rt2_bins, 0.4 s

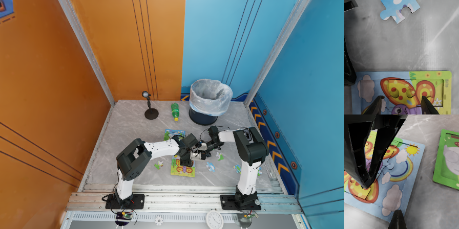R 271 -92 19, -20 80 -57, 97 24 0, 0. L 205 -55 41, -5 -38 -92, -99 12 1, 46. Camera -122 48 897, 64 1 -77, 1 -100 -1

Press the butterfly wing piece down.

0 128 128 128 128 128 128 255 126 127 119 142 128 127 153
